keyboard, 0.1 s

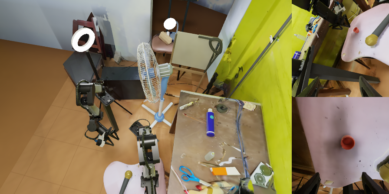R 26 1251 114, 4 100 -9, -100 3 -1, 69. L -208 1134 358, 76 34 -56, -58 74 -34, 66. Camera 1127, 0 85 53, 100 0 0

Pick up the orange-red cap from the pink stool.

R> a1 f5 s1 L> a2 f3
